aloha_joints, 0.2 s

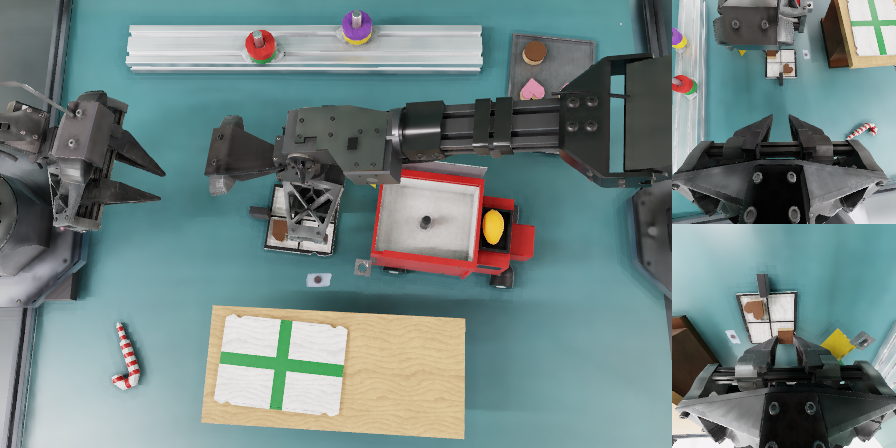R joints -5 39 -18 1 70 1, 45 43 29, 0 -2 -100, 99 -13 0, 25. L joints 36 -39 73 -54 34 84, 44 243 101, -8 -66 -75, -99 12 0, 26. Camera -167 -9 796, 23 4 -97, 1 -100 -4
[0.629, -0.681, 1.280, -0.945, 0.602, 1.460, 0.35, -0.090, 0.689, -0.321, 0.021, 1.228, 0.025, 0.34]

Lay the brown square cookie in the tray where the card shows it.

[0.629, -0.681, 1.280, -0.945, 0.602, 1.460, 0.36, -0.084, 0.674, -0.323, 0.022, 1.226, 0.024, 0.16]
